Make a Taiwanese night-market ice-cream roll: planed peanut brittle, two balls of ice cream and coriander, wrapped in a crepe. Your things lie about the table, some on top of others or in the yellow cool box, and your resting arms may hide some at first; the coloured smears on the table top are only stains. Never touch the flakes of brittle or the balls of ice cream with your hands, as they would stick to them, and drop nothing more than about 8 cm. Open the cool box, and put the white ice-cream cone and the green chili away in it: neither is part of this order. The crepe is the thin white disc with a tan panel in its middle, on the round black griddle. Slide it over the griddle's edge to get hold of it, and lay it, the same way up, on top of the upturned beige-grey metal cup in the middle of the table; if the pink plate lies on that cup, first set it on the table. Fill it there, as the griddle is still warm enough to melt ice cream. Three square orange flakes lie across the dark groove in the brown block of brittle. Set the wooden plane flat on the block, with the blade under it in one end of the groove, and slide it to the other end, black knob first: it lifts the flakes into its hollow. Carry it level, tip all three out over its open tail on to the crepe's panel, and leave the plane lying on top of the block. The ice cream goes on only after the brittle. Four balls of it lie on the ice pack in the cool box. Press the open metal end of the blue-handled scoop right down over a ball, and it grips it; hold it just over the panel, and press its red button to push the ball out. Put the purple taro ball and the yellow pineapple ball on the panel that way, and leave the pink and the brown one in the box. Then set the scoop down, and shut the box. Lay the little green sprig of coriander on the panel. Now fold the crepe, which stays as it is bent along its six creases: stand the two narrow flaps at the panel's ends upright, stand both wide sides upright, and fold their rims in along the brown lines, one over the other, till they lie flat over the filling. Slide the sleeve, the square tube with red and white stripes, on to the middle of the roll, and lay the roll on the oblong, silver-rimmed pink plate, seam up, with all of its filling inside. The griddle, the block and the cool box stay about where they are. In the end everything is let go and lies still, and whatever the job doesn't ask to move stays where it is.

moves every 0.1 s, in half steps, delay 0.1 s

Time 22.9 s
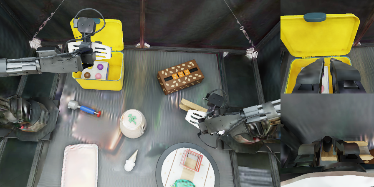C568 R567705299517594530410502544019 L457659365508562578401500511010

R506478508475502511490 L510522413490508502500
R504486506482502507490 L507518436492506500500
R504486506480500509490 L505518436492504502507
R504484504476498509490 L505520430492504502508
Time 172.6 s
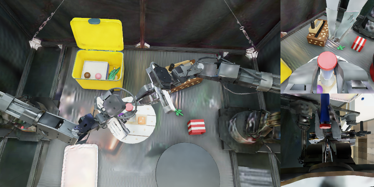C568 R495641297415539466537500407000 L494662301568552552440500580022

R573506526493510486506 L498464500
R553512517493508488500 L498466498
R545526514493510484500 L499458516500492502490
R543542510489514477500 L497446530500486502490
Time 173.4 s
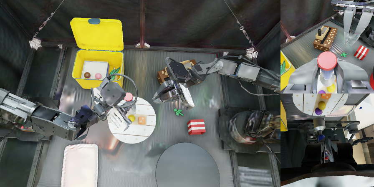C568 R511651302421554471525484404004 L494648307563552558432501573022

R533538510493516478500 L500510576500470506490
R535542512493516478500 L502526578500468506490
R531538511495514480500 L501530570500472506490
R533540510495516480506 L501542568500470506490
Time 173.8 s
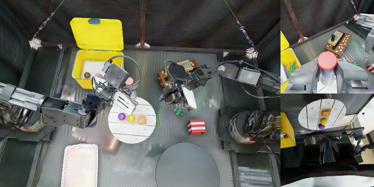C568 R517659304427564475513477404006 L494647320551552569419500559022

R535544510493518478506 L501552566500468504490
R533540510495516480500 L501554560502472504490
R532540508495516478500 L501560558502472504490
R533542510497518478500 L501568556502470504490
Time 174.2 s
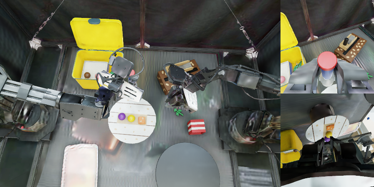C568 R523667305435573479499471404011 L494654331537552577410499544022

R530538509497514480500 L500568550500470506490
R530540507497514480505 L498568548500470506490
R532544506497516478505 L498572548500468504490
R530542505497514478500 L496570544500470504490
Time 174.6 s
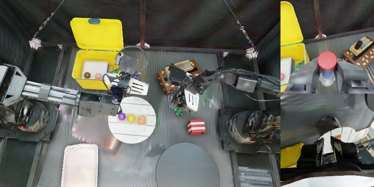C568 R529675307443581483485470406014 L494664339522552582404499527022

R530544505499514478500 L494574542500470506490
R532548502499516476500 L494578542500468506490
R528546503499514478500 L494574538500470506490
R530548505501514476506 L494578534498470504490
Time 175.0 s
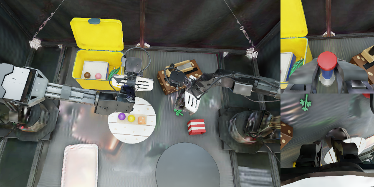C568 R535683308454588487470471409015 L494675346506552585400498509022

R534552506501516474506 L494582532498470504490
R530544505501512478500 L493570524498476504490
R532548504501512476500 L491562516498486504490
R538556504503516470500 L492556508498492504490
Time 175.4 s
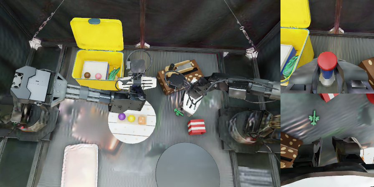C568 R541691310467594491457476413021 L494686351493552585400497494022

R528542503503510478500 L494542502
R526538503505508480500 L494526502
R526538505505510480500 L494514502
R528540503505510478500 L494512502
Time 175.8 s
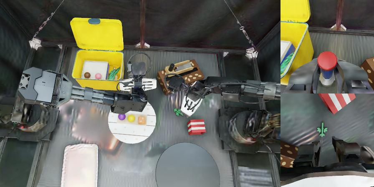C568 R546699311480598495446485417021 L494691352491552585400496492022

R518526501503504486500 L494510502
R514522501503502488500 L494510502
R514522501504504490500 L494510502
R514522501504504490500 L494510502
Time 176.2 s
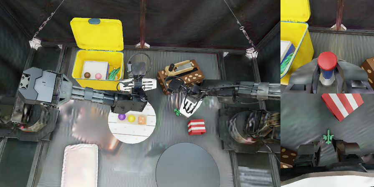C568 R550704311490599497441492420021 L494691352491552585400496492022

R510518502504502490500 L494508502
R508516502504502492500 L496506500
R508514500504500492500 L496504500
R508514500502500494500 L496504500
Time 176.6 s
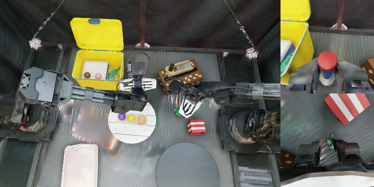C568 R552707312496600499438497422021 L493692352490552585400496491022

R510514500502502494500 L496504500
R506508500 L498504498
R502504498
hold
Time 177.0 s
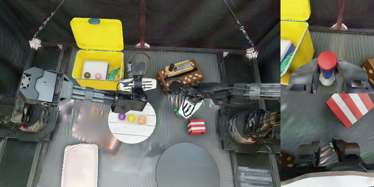C568 R554709312500600500436500423021 L493692352490553585400496491022

hold
hold
hold
hold
hold
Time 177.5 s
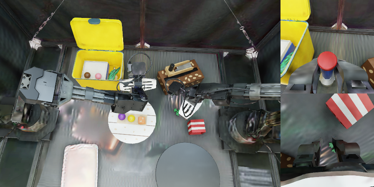C568 R554709312500600500437500423021 L493692352490553585400495491022

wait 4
L500504500
L500510500
L500514500
L500516500
L502510500
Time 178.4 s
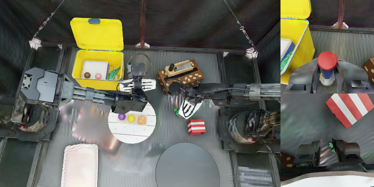C568 R554709312500600500437500422021 L493694352489552584401495491022

L502504500
L502500500500502500529
L502500500500502500529
L504500500500502498522
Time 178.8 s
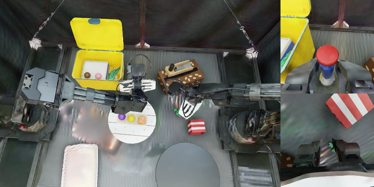C568 R554709312500600500437500422021 L493695352489552584401495491037

L504498500500502498505
hold
hold
L502498500
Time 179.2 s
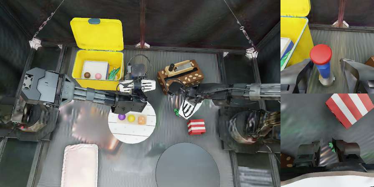C568 R554709312500600500437500422021 L493695352490553584401495491050

L502498500
L502496500
L505480474
L508464450
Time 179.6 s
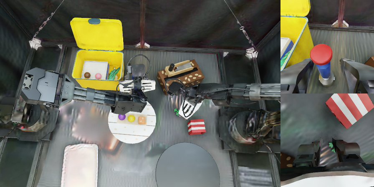C568 R554709312500600500437500422021 L492696352490553584401495491050

L509464447
L514440451
L512418461
L513414469500500494500
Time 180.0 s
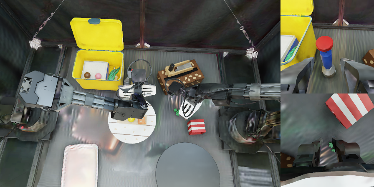C568 R554709312500600500437500422021 L493691345488552585401493491050

R480508493500496500500 L511420477503512486500
R459518484500490500500 L511426485507524480500
R461532486500492500500 L510428492509534474496
R474538493 L510434494509538472500
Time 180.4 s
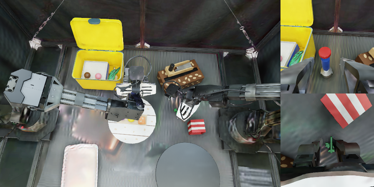C568 R551711310500600500439500420021 L494680343498550587400500498049

R488538501 L510438494509540472494
R492532502 L510440494507540472500
R498522500 L508440492505540470495
R502512500 L508440492503540470500
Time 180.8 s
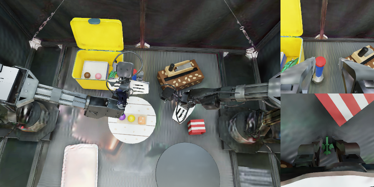C568 R548717310499600500440500420021 L495671343525544586403516520043

R504506498 L506440494501538470500
R504504498 L506442496501538470500
R504504498 L504440500499536470494
R502502500 L502438502499536472494
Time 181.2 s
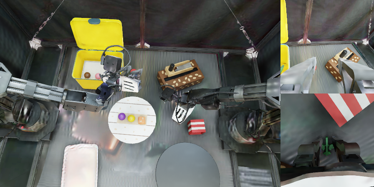C568 R548718310499600500440500420021 L496662341552537577415533541040

R502502500 L498434506497536472493
R502502500 L496434508497536472495
R502502500 L489432521497536474492
R502502500 L483428529497538476494
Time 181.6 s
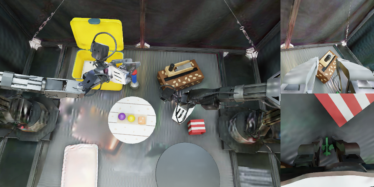C568 R548718310499600500440500420021 L496651342573528563433549556031

R502502500 L485450525497526486500
L478466535498522496492
L472474539496522502492
L461470560494522502500
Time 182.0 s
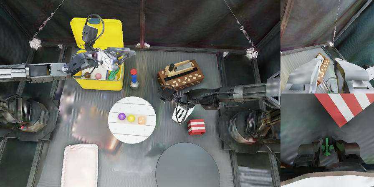C568 R548718310500600500440500420021 L492642348584522549448556564022

L470474547496514500500
L480478537496512504493
L491484522498510506493
L476484543497510514500
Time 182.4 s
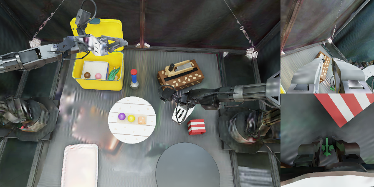C568 R548718310500600500440500420021 L486640355587527541452559565015

L467484558497510520500
L459488570491508528500
L460496574488508535500
L473498555491506526500
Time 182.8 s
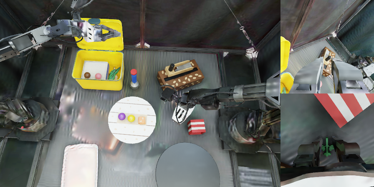C568 R548718310500600500440500420021 L480639364585540534448556565013

L473498553491504528494
L473496555488502535494
L467498564486498541495
L461498568488496543500
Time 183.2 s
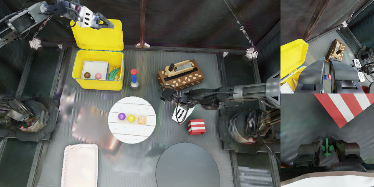C568 R548718310500600500440500420021 L473639373575559529438549562004

L465498564488494541496
L467496560488490541500
L469496558490486541500
L469496556492484540500
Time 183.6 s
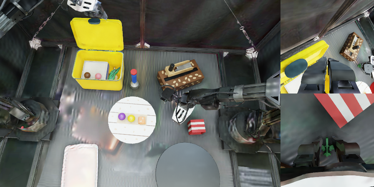C568 R548718310500600500440500420021 L466640383556579527424535554000

L471496553492482538500
L472496549494480534500
L483496531495486522500
L487494527497486518500
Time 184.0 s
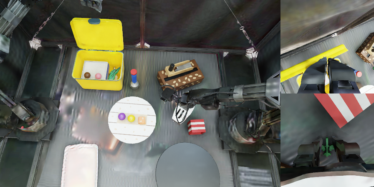C568 R548718310500600500440500420021 L460640392533590528412519543000

L489492527499484516500
L491494526499484516500
L499496514498490510500
L500496510498492508500
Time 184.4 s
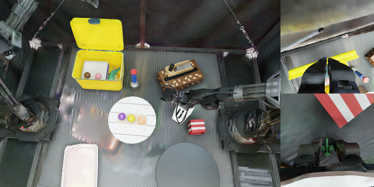C568 R548718310500600500440500420021 L456640397519594529406509533000

L502494510500492508500
L503494512500490508500
L500494510500490508500
L500494510500490506500
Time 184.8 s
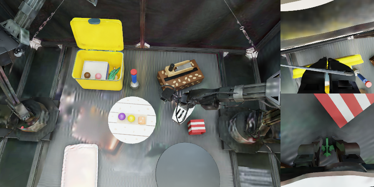C568 R548718310500600500440500420021 L454640400511595529404503526000

L500496508500492506500
L504496504
L508496500
L512494497
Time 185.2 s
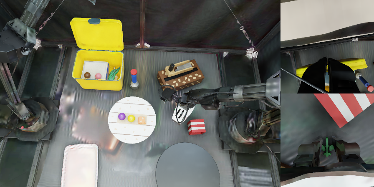C568 R548718310500600500440500420021 L453640402506595529402499521000

L512494495
L512494495
L512494495
L510494498
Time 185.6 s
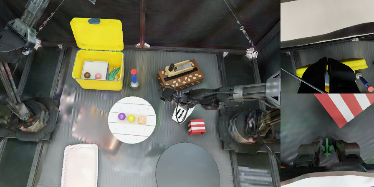C568 R548718310500600500440500420021 L453640402506595529402499521000

L510496498
L512494495
L512494495
L510496496
L510496498
L510496498
L510496498
L512496495
R500500500500500500478 L512526495
R502502500500500500478 L510556494
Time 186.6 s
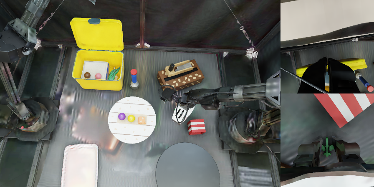C568 R548718310500600500440500420015 L453641402506595529402499521000

R500500500500500500490 L506548492
L503546488
L501552486
L503544488
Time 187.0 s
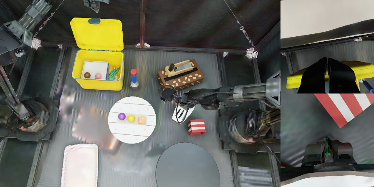C568 R548718310500600500440500420003 L453653402505596529402499521000

L502524460
L499510434
L503498442
R500488500 L505490432
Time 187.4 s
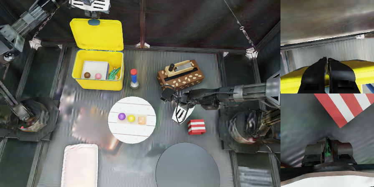C568 R548718310500600500440500420003 L453659396506595530402500520000

R500474500 L502490420
R500470500 L504484422
R494464502 L506486418
R492460502 L502492414
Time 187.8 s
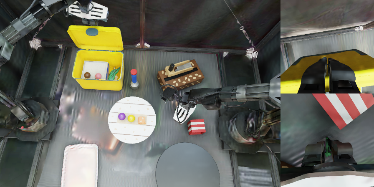C568 R550715309502600499440501420003 L452658386506595530402500520000

R490462502 L502494424
R490474504 L502500424
R490484502 L500512418
R490488502 L501512428
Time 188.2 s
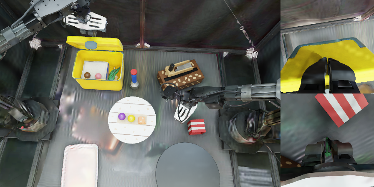C568 R550711309502600500440501420003 L452658373506595530402500520000

R490490502 L501522428
R490490502 L499534428
R490490502 L499532436
R490492502 L499540440
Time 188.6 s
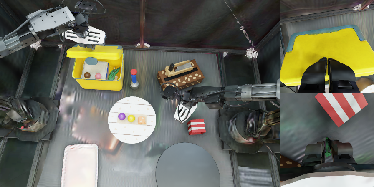C568 R550711309502600500440501420003 L451662361506595530402500520000

R490492502 L499548442
R490492502 L500542452
R490492502 L500544458
R490492502 L498544466
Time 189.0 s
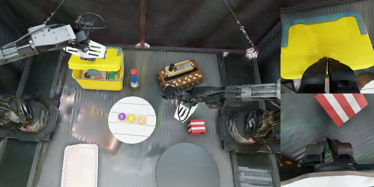C568 R550711309502600500440501420003 L451669353507595530402500521000

R490492502 L499544470
R494494502 L499528480
R496496502 L499526486
R498498500 L498526490
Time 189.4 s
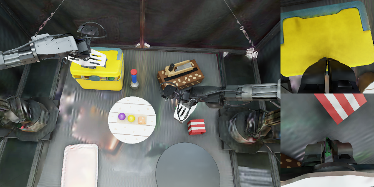C568 R549710310500600500440500420003 L451675349507595530402500521000

L498526490
L500520492
L500518492
L500518494
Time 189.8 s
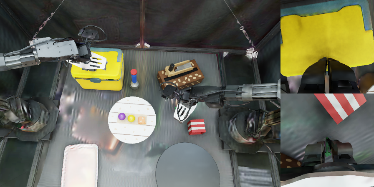C568 R549710310500600500440500420003 L451678348507595530402501521000

L500522494
L500522494
L500522494
L500518494
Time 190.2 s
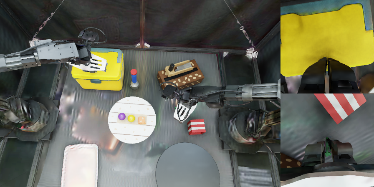C568 R548710310500600500440500420003 L451680348508595531402501521000

L500514494
L500514494
L498514494
L498514494
L498514494
L500512494
L500512494
L500512494
L500512494
L500512494
L500512496
L500512494
L500512494
L500512494
L500512494
R474466493502488502497 L500482494
R447430485504476506497 L500452494
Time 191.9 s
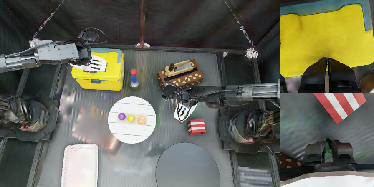C568 R548709310500600500441500420003 L451680347508595531402501521000

R437418479504470508497 L500456498
R443426479504472506497 L504466502
R449432484502476506497 L506478502
R447436483502478506497 L506482502
